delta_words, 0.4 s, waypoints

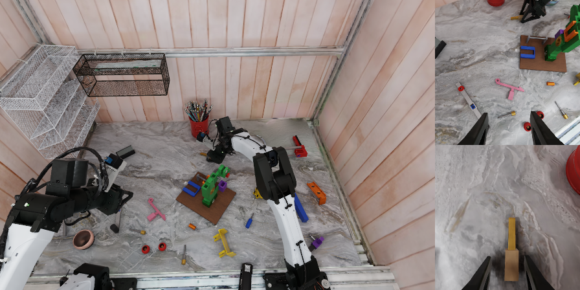R -36 840 620, -51 83 24, 42 0 91, 36. L -286 623 329, 36 76 55, 87 -6 -49, 46. Camera 858, 0 77 63, 100 1 0

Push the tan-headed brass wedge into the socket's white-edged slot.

R left 5 down 1 away 7 tipaway 1 cw 1 tipleft 1 open 1 L left 9 up 3 away 10 tipaway 2 ccw 3 tipleft 3 close 1
